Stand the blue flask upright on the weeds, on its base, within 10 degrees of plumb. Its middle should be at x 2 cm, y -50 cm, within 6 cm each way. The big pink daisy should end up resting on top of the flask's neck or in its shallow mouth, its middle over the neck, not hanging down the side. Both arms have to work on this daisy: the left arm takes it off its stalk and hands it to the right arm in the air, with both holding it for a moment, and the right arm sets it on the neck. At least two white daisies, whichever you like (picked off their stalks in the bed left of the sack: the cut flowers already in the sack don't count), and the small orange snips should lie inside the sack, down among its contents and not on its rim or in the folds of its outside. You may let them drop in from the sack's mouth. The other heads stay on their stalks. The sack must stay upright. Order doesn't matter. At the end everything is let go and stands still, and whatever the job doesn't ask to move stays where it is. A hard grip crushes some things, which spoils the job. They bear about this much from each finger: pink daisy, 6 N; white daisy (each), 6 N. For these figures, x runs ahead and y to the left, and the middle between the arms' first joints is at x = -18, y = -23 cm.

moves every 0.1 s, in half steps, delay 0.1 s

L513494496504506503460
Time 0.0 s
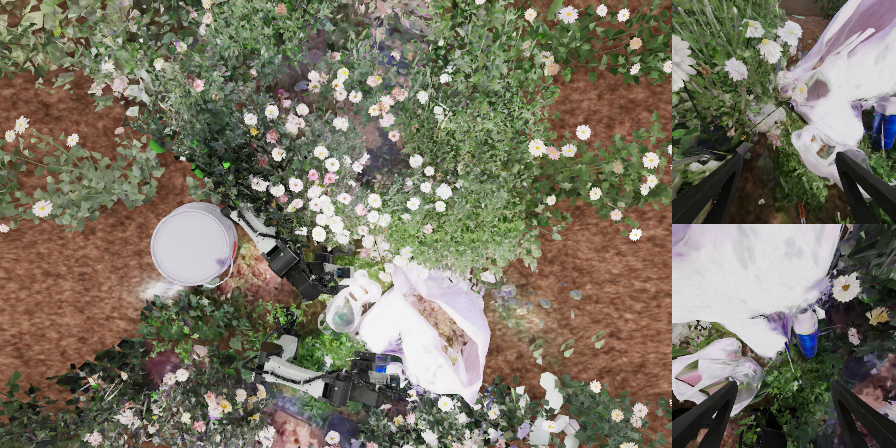C592 R540933130546589501500501400094 L519930207584554500502498400094

L526486492506510503460
L561468500511508506461
L591448504515508507481
L621426517517504509491
L632422523521502510500
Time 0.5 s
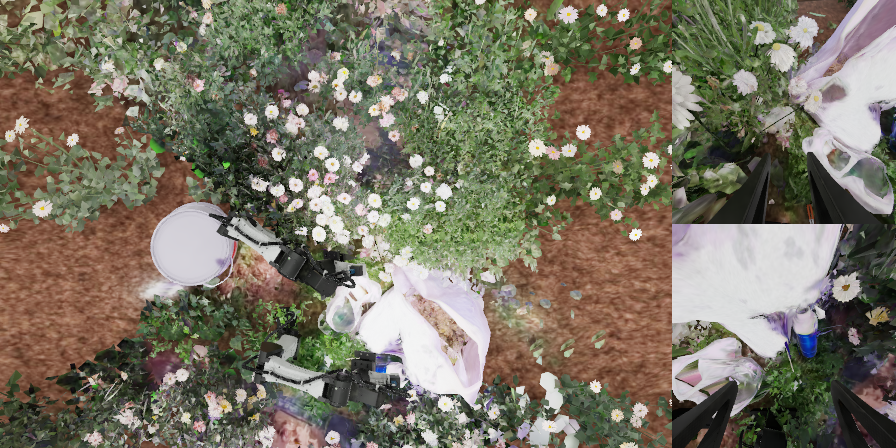C592 R540933130546589501500501400094 L527928211579561509507506400037

L626424524521500510500
L611432527520498512500
L580446520513500508500
L551452519508498501500
L519474509
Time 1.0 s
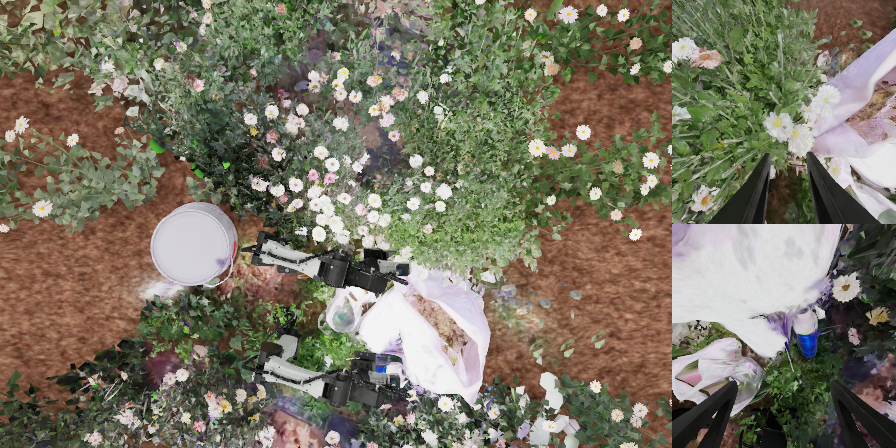C592 R540933130546589501500501400094 L554916216574565520512517402037

L504488503
L496496501
L498496502
L498494502
L498494500
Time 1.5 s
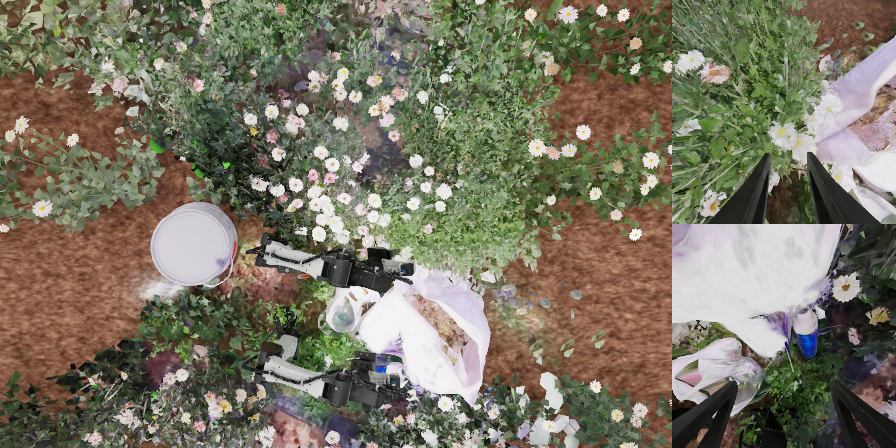C592 R540933130546589501500501400094 L555914217573565521512518402037

L500494500
hold
hold
hold
hold
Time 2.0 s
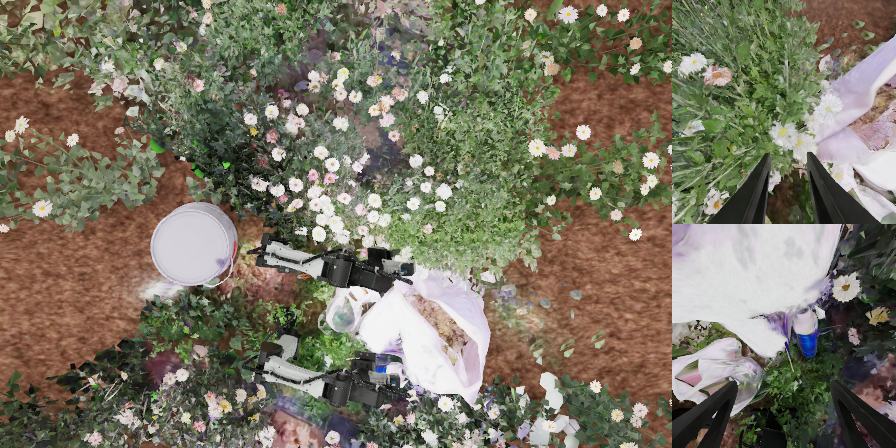C592 R540933130546589501500501400094 L555914217573565521512519403037

hold
L512504502498502498500
L526508504499502496500
L543520510499502494500
L561532511497504491500
L557544510499502496500
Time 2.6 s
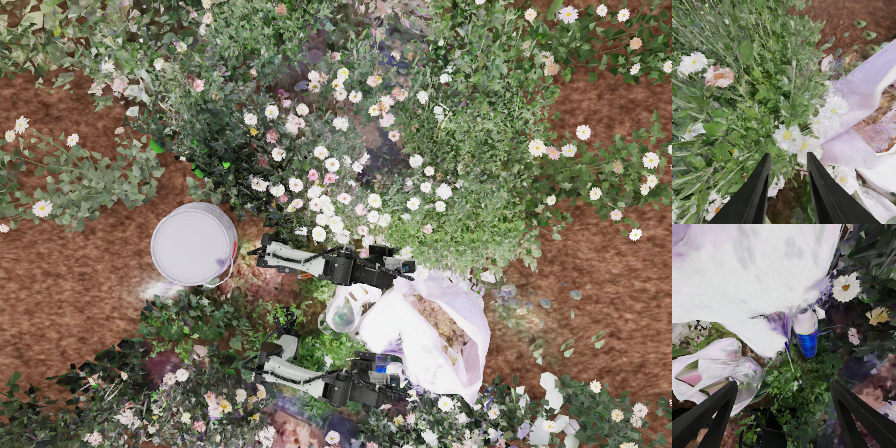C592 R540933130546589501500501400094 L558916220573565521512519402037

L547542510500500498500
L534522502
L525508498
L519502497499502494500
L517502497499502494500
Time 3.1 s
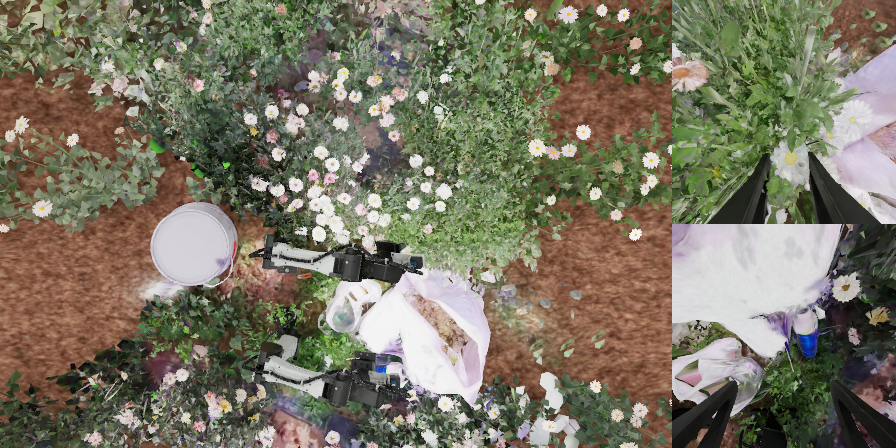C592 R540933130546589501500501400094 L562921221571567522512519403037

L515504496
L513502496
L509498497
L504496499
hold
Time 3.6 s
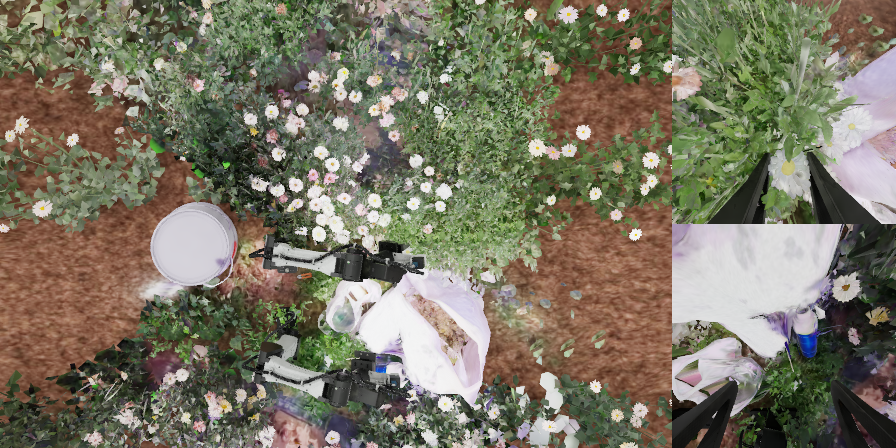C592 R540933130546589501500501400094 L564921221573565521511519402037

hold
hold
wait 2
L498502500500500502491
L498502500500500502491
L498502500500500502495
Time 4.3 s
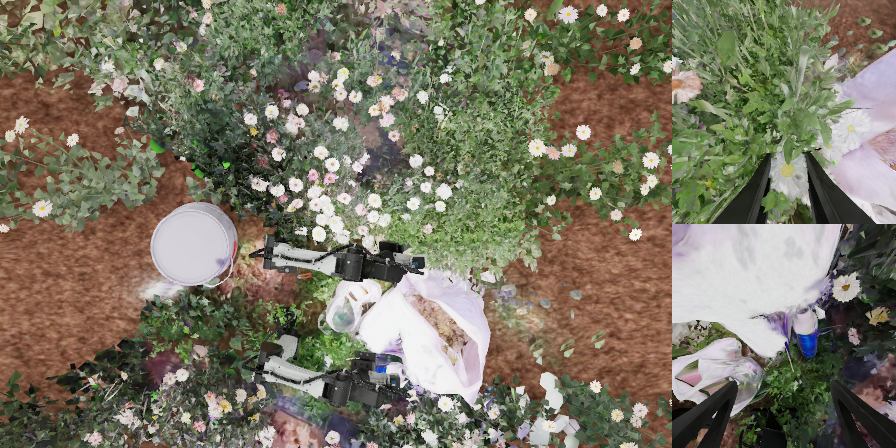C592 R540933130546589501500501400094 L564921221573565521511519402031

hold
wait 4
L498500502500498502494
L498500502500498502494
hold
L496498501
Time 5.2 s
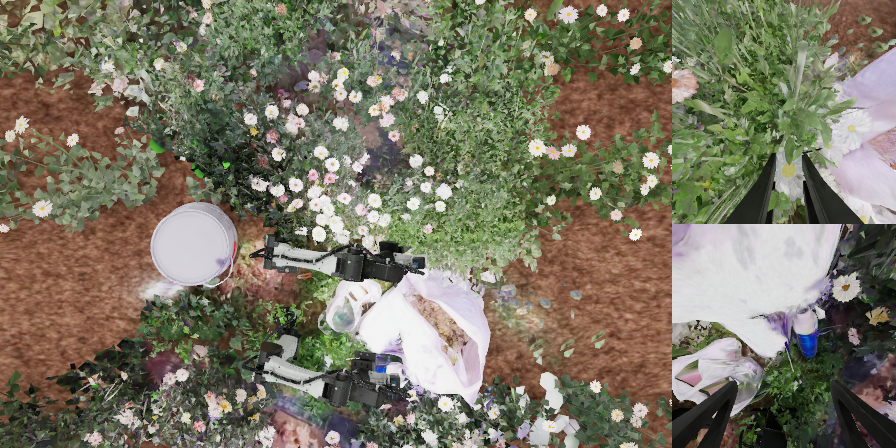C592 R540933130546589501500501400094 L564922221573565521511519402024

L496494501
L498494502
L498494500
hold
hold
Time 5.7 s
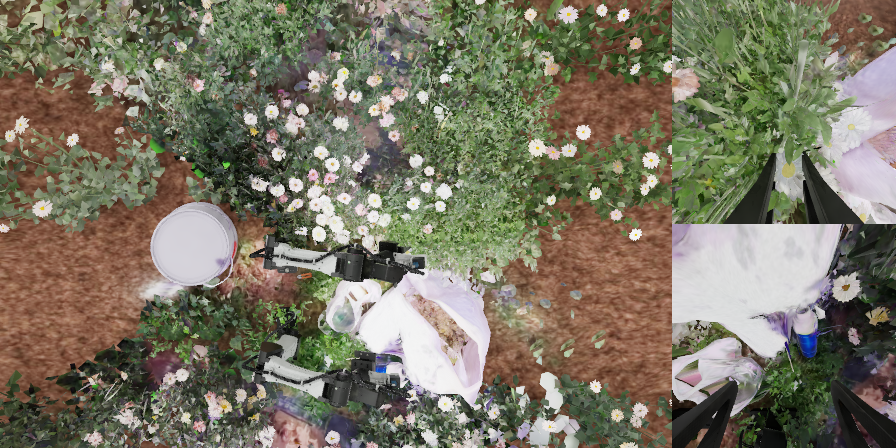C592 R540933130546589501500501400094 L564922221573566521511519402024

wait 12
L500494500
L498486498502498502500
L500472490501498506500
L503464482503498509500
L510464477501500504500
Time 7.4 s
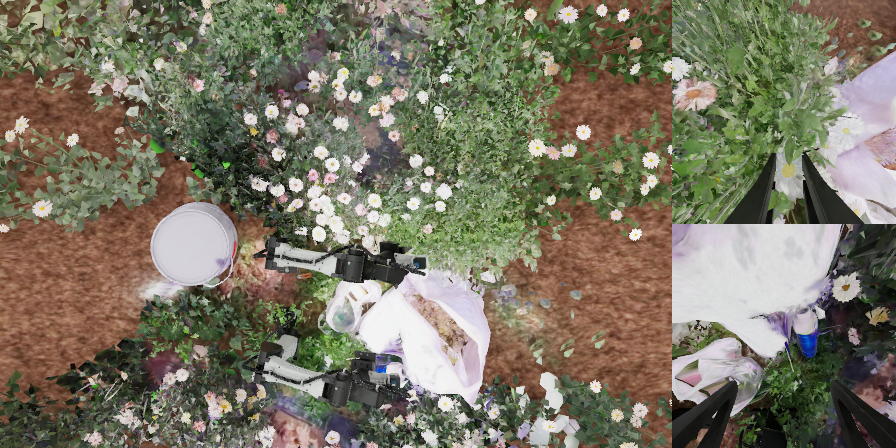C592 R540933130546589501500501400094 L564918221572566522512519403024

L517456473499502496500
L515456474496504487500
L507470481497504491500
L501502492
L501506492
